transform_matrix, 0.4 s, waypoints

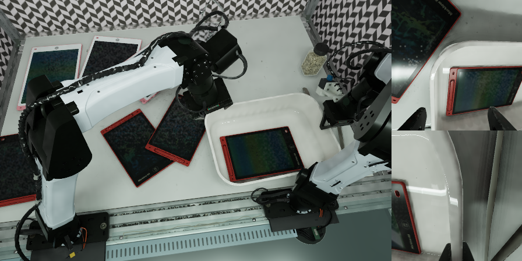R 191 -427 61, -1 17 -98, 7 -98 -18, 8. L 234 -97 142, 8 -27 -96, 16 -95 28, 58. Camera -109 -5 704, 46 -6 -89, -13 -99 0
right matrix: 0.998 0.065 -0.013 0.191 0.066 -0.982 0.175 -0.427 -0.001 -0.175 -0.985 0.061; gripper: 0.008
left matrix: 0.984 0.158 0.080 0.234 0.174 -0.948 -0.266 -0.097 0.034 0.275 -0.961 0.142; gripper: 0.058

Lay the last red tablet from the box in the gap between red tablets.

right matrix: 0.998 -0.038 -0.045 0.182 -0.026 -0.968 0.251 -0.411 -0.054 -0.250 -0.967 0.052; gripper: 0.000
left matrix: 0.994 0.080 0.073 0.161 0.094 -0.973 -0.213 -0.158 0.054 0.219 -0.974 0.119; gripper: 0.059
